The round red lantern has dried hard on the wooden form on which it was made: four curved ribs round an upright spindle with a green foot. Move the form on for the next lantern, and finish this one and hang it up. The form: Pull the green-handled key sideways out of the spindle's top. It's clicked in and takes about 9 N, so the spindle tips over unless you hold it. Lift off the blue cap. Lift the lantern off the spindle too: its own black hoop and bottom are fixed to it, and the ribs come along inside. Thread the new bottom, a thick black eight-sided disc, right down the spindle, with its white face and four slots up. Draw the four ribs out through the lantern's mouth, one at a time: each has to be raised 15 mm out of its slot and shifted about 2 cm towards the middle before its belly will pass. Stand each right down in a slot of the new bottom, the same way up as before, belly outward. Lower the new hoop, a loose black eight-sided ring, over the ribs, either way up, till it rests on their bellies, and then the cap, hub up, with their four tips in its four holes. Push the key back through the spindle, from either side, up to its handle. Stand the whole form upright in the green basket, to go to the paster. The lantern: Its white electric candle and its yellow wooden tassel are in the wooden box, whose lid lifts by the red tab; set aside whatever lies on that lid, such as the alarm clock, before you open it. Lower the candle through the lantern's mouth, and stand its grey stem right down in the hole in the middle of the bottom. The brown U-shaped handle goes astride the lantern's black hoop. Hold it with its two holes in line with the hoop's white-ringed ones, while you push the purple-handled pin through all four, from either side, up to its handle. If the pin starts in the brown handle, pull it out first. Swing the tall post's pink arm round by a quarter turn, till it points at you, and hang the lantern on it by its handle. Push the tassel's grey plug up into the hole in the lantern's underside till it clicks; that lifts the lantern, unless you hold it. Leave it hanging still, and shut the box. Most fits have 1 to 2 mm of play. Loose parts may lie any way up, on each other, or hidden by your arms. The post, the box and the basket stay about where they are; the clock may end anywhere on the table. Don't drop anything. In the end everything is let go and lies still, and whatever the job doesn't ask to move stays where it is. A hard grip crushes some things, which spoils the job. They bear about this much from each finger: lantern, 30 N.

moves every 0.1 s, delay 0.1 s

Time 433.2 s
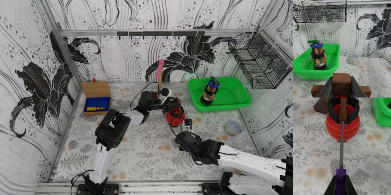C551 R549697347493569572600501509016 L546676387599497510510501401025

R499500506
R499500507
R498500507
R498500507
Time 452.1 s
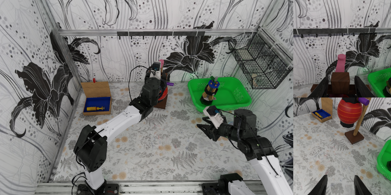C551 R561662350443549566573494568045 L516636406521499598598501479042

R489483534509528506500 L501504501
R490482536509529506500 L499503494
R489480537510530506500 L497503487499499501500
R489478533510526506500 L496501484
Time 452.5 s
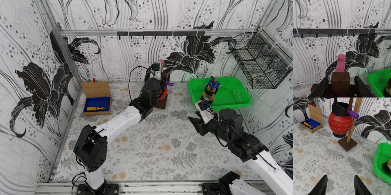C551 R552660356454544577584493554045 L515636405521498598598500479042

R486471532512525507500 L496500477498500502500
R486466533513526508500 L497496470498501502500
R486464527514523508500 L496480469502502499500
R484465528513523508500 L485462470505505497493
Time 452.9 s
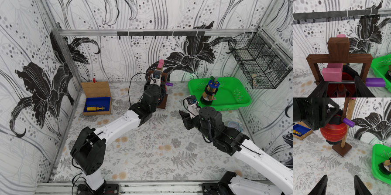C551 R542656364467538586591490540045 L515651399522515596597509477042

R484468529512524508500 L474458475506508497493
R486470527511522507500 L474463479505510499500
R485472526511521507500 L472474489503511502500
R486472525511522506500 L474482495502513505500
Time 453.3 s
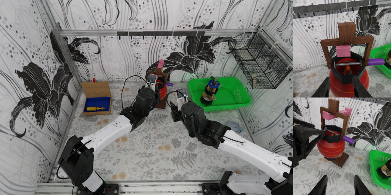C551 R533651371480531593597490524045 L506651393526521594595511471036

R485473523511521506500 L477485497502514506500
R483474523511521506500 L476485497503515506500
R484476523510522506500 L478482497503516506500
R485476523510521506500 L479479497505516506500
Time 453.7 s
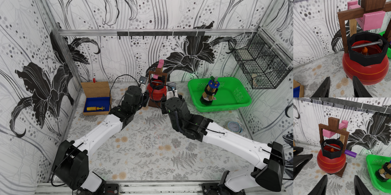C551 R525645377492523597599491510045 L496660394530535589591517463036

R485477522510521506500 L479479499505516507500
R486479521509521505500 L479482499505517508500
R485480520509521505500 L480482500505516508500
R488485516507518504500 L479483501505516509500
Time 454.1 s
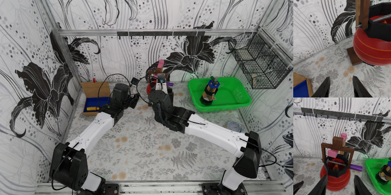C551 R515636385508513599600497492045 L482668395535549580585521451036

R493492513505515502500 L479483503506517509500
R496495510504513500500 L480482505506517509500
R500498507503510500500 L480483509506517510500
R502502503501508499500 L480483512506517511500
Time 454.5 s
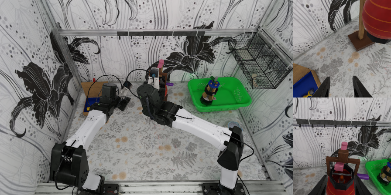C551 R511633389517509598599500483045 L472675394537560572578522442036

R504505501500506498500 L480483513507516511500
R504504501500505499500 L478485513506516511500
R503506501500504499500 L476487514506517512500
R502506501500504499500 L477486515506516511500
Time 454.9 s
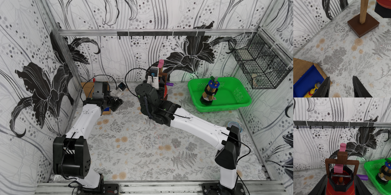C551 R512632389520509598598500480045 L461683395536571560568524431036

R501506502500503499500 L475488516506516512500
R500505501 L474490516505517512500
R500502501 L475490518506516512500
L473492519505516513500
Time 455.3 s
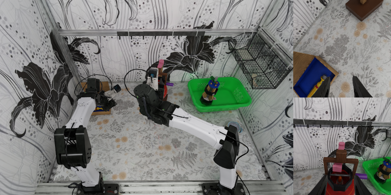C551 R512634389522508597597499478045 L451688396534579550559523423036

L472494519504516513500
L472493520505515513500
L468496520504514513500
L465498520503514515500
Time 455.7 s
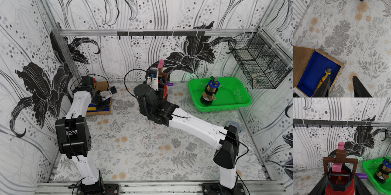C551 R512634389523508597597499477045 L442695398532586539548521415036

L466497521504513515500
L464500521503513515500
L463502520502514516500
L464501522502513515500
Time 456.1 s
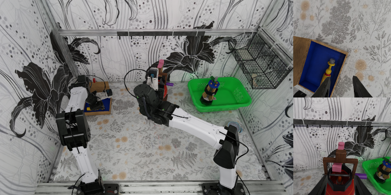C551 R512634389523508597597499477045 L430702400525593528535518408036

L462503521502513516500
L461504520501513516500
L462503520501513515500
L463503520501512515500
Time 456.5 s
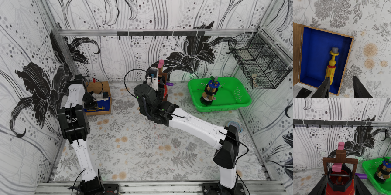C551 R512634389523508597597499477045 L421708402518596520525515404036

L467502518501511514500
L471499516502510513500
L475496516503509511500
L478494516504508510500
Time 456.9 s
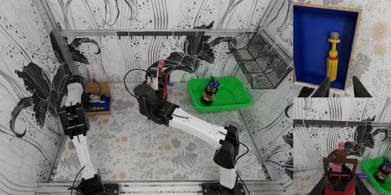C551 R512634389523508597597499477045 L412714404510599512515510402036

L480492518505507508500
L483491518505506507500
L485491518506505507500
L486491516506505506500
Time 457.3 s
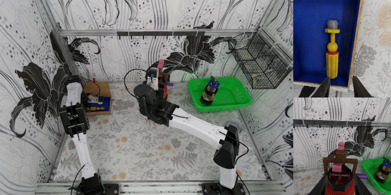C551 R512634389523508597597499477045 L407716405505600508510507401036

L487491516506504506500
L486491518506504506500
L488490518507503505500
L490488517507503504500
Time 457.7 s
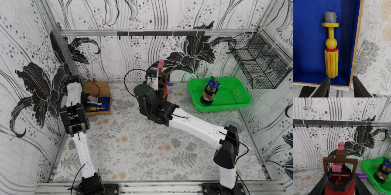C551 R512634389523508597597499477045 L405718405503600506508506400036

L493486515508503504500
L493485516508503503500
L494486516508502503500
L494485516508502503500
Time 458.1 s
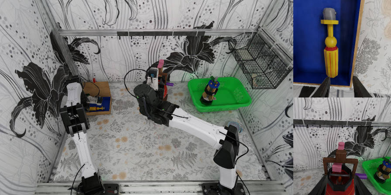C551 R512634389523508597597499477045 L405718405502600505507505400036

L495488515508502503500
L496492511506501502500
L497495507504501502500
L498496504
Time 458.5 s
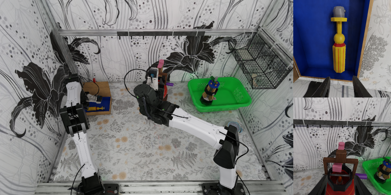C551 R512634389523508597597499477045 L403716408500599511505511401036

L499496502
L500496501
L500497500
L501497499
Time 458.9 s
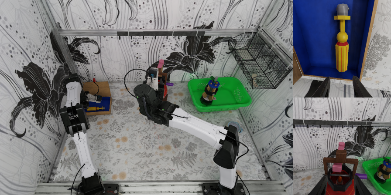C551 R512634389523508597597499477045 L403716409499599512505512401036

L501497499
L501497499
L501497499
L501497499
L501497499
L501497499
L501497499
L501497500
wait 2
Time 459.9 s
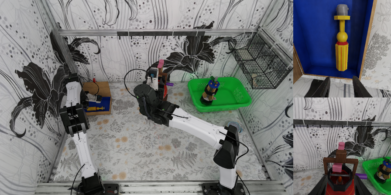C551 R512634389523508597597499477045 L403715409499599512505512401036

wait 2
R502501509 L500507503
R504502517499499501500 L499515506501500500500
R505503526 L499524506
R506505531498500501500 L499531506
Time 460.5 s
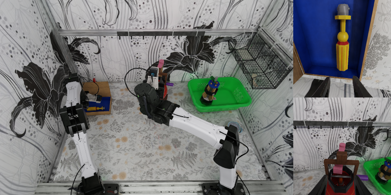C551 R512633391521508597598501478045 L403716409499599513505513401036

R502510527497500499500 L499527506
R499512522497499498500 L499522507
R499514518497498497500 L499520506
R500513517497499497500 L500522503
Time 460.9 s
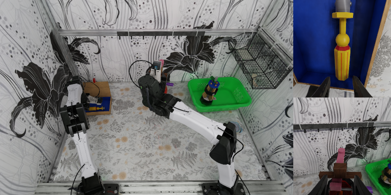C551 R514632398522509597597504478045 L403722410499599513505513401036

R501511517498500497500 L499518503499499499500
R501510515498500497500 L499514504
R500511513498500497500 L500513503
R501509513498500497500 L501513503
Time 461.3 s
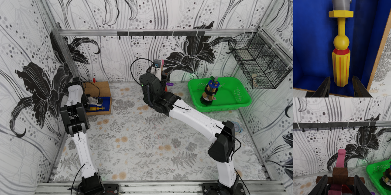C551 R515633402521510597598503478045 L402724410499599513505513401036

R501509513 L501514502
R501509512 L500514502
R500509509498500497500 L500514502
R499509507 L500513502
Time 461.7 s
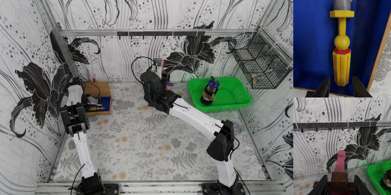C551 R516633405521510597598503478045 L402724410499599513505513401036

R499509505 L501512501
R500509505 L500508501
R500509505 L500502502
R500509504 L500499502
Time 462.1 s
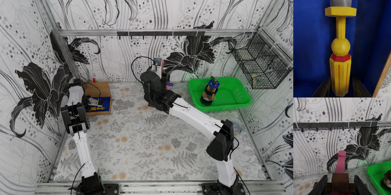C551 R516634405521510597598502478045 L402727410499599511506511401036

R500507503 L501498501
R500504501
hold
hold
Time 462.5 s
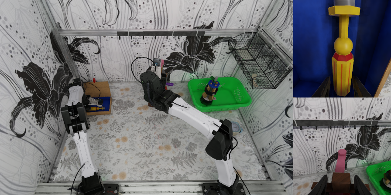C551 R516635406522511597598501478045 L402727411499599512506512401035

R500501500500500500460 L501500499500501500465
R500501500500500500460 L501500499500501500465
R500501500500500500476 L501500499500501500477
R500501500500500500476 L500500499500500500477
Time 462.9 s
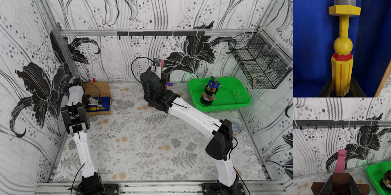C551 R516635406522511597598501478025 L402727411499599512506512401024

R500501500500500500476 L500500499500500500477
L501492496499500500490
L502484493498501499490
L502474493
L502465494
L503456501503499499490
L505456503505497499490
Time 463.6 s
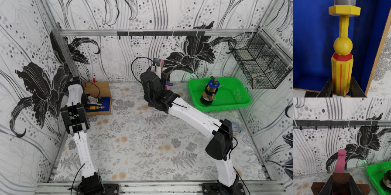C551 R516635406522510597598501478025 L402720411499599513506513401024

L517460496508494495490
L528458492512490492490
L528458493514490492490
L531454499519489491490
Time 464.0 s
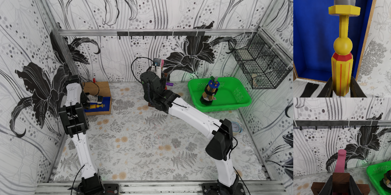C551 R516635406522510597598501478025 L408714405504599514514513402024

L533458500521488490490
L531466496518488490490
L532465496518487489490
L533462499520487489490
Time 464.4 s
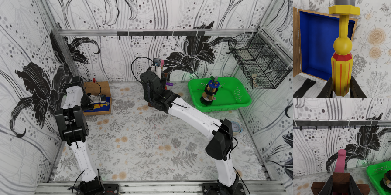C551 R516635406522510597598501478025 L417707400510596527526524406024

L531464499518487490490
L532462497518487489490
L533461498519486489490
L530465496517487489490
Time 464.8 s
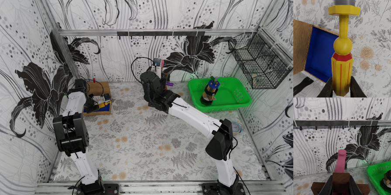C551 R516635406522510597598501478025 L427701395514591540540532414024

L531463496518487489490
L531462497519486489490
L528465496518487489490
L530463496519486489490
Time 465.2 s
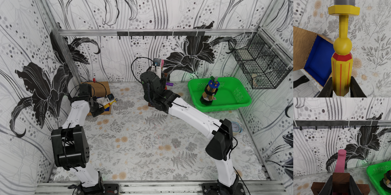C551 R516635406522510597598501478025 L436696390516585550551536422024

L529461497520485489490
L525464498518486490490
L526464499520484490490
L527464501522481489490
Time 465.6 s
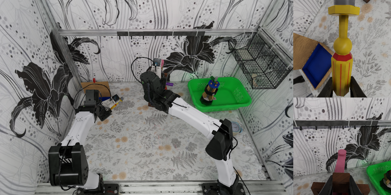C551 R516635406522510597598501478025 L448689384518576563563540433024

L521470502519483491490
L523469505521482489490
L525468508523480488490
L518473508520482490490
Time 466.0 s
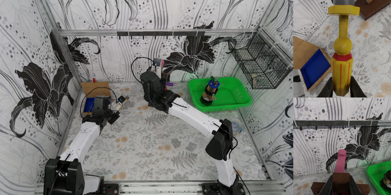C551 R516635406522510597598501478025 L458687381517568571572541444024

L523473509522483488490
L524472511525480486490
L518474510523482487490
L523475511523482485490
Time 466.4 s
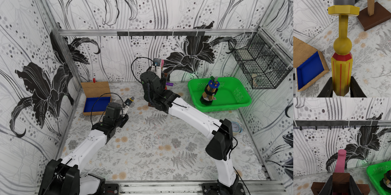C551 R516635406522510597598501478025 L471690378514558580580541457024

L524475514525480483490
L521479514523481485490
L525487511522481484490
L523488512523479482490
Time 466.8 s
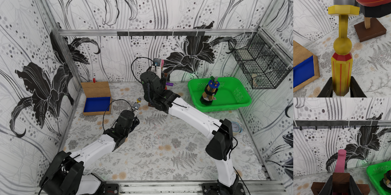C551 R516635406522510597598501478025 L481692378510546588587538470024

L521486512523480482490
L524488509522481482490
L524487509522480482490
L523487508521481482490
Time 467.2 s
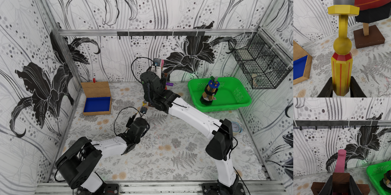C551 R516635406522510597598501478025 L490697379503536593592534483024

L526489508521481482490
L528485510522481481490
L528483510521482481490
L529487507520482481490
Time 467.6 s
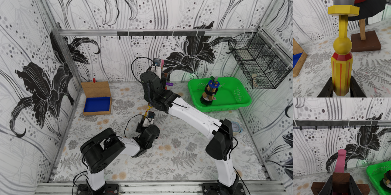C551 R516635406522510597598501478025 L500704380495525597596529497024

L528490506520482481490
L526492505519483482490
L526496504518483483490
L526497504517483483490
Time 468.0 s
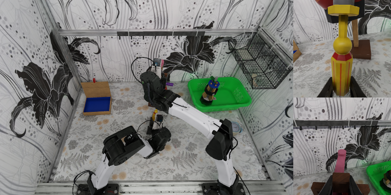C551 R516635406522510597598501478025 L513709381487512598598518511024

L523496504516484484490
L514500509513487486490
L504502514510489489490
L499500513507491492490
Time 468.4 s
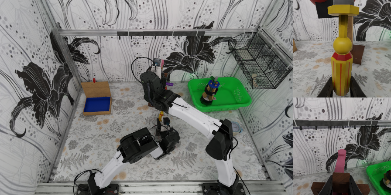C551 R516635406522510597598501478025 L522712383480503598598506520024

L494500515505493494490
L491499515504494496490
L492500515504495496490
L494501513503496497490
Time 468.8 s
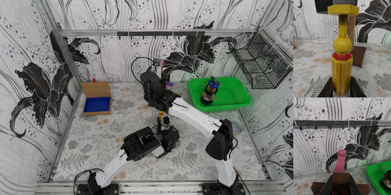C551 R516635406522510597598501478025 L521714387477501597597504523024

L496500511503497497490
L498499510503498497490
L498499510503498497490
L497500511502498497490
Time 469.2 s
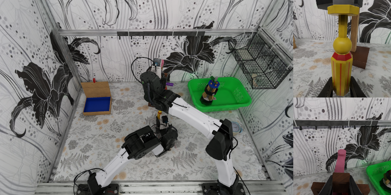C551 R516635406522510597598501478025 L520716389475501597597504525024

L497500511502498497490
L498499509502498497490
L499499507502498498490
L500498504502498498490
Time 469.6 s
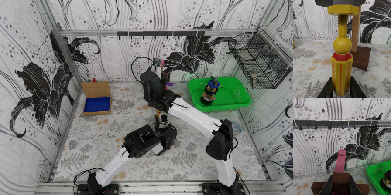C551 R516635406522510597598501478025 L519717391475501597597503525024

L500497504502498498490
L500496504502498497490
L500496504502498497490
L499497503502498498490
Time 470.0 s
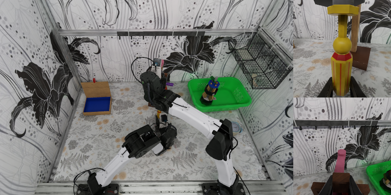C551 R516635406522510597598501478025 L519717392475501597597503525024

L498499502
L497500500
L498499500
L498498500
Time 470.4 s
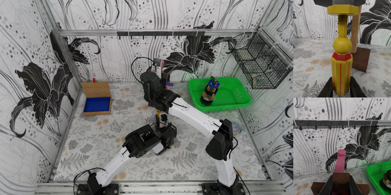C551 R516635406522510597598501478025 L520716392475500597597501525024

L498499500
hold
hold
hold
